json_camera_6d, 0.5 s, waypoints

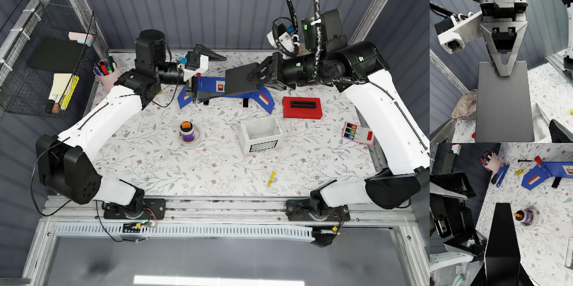R 103 -167 636, -75 0 66, 66 7 75, 22. L 16 -174 651, 100 5 9, -4 100 -2, 90. Camera 840, -1 -47 -88
{"right": {"position": [0.103, -0.167, 0.636], "rotation": [0.045, -0.998, 0.048, 0.655, 0.066, 0.753], "gripper": 0.022}, "left": {"position": [0.016, -0.174, 0.651], "rotation": [0.089, -0.021, -0.996, -0.044, 0.999, -0.025], "gripper": 0.090}}

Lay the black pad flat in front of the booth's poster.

{"right": {"position": [0.103, -0.170, 0.631], "rotation": [0.052, -0.998, 0.031, 0.647, 0.057, 0.760], "gripper": 0.000}, "left": {"position": [0.065, -0.172, 0.655], "rotation": [0.078, 0.000, -0.997, -0.021, 1.000, -0.001], "gripper": 0.090}}
